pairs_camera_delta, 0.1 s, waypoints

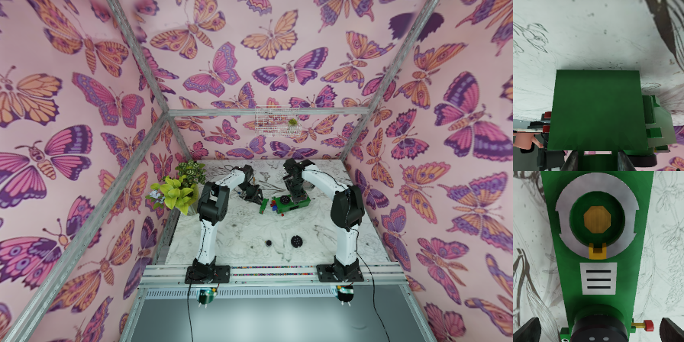R 203 140 900, -1 64 77, 26 74 -62, 91. L 27 175 915, 62 68 40, 39 -71 59, 29. Camera 889, 0 -65 -76

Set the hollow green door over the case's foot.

R: position x=+0 y=+0 z=-1 rotation rx=+0.1 ry=-0.5 rz=-0.4 grip=+1 | L: position x=+11 y=-3 z=-3 rotation rx=-0.9 ry=+3.2 rz=-2.9 grip=-29
